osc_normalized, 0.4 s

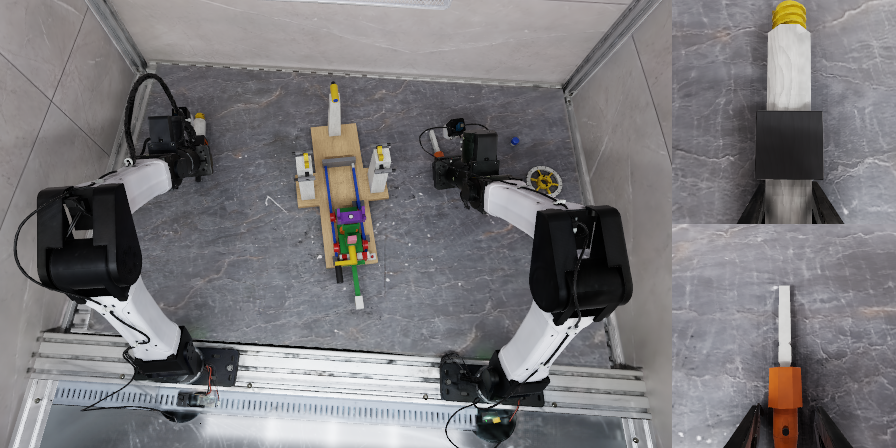R 486 -225 19, 63 14 -76, 22 -98 0, 38. L 463 368 19, 56 9 -83, 16 -99 0, 28. Camera 23 20 829, 34 1 -94, 6 -100 1

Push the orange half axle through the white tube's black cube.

[0.002, 0.000, 0.000, 0.000, 0.000, 0.000, 0.98, 0.000, 0.000, 0.000, 0.000, 0.000, 0.000, 0.71]
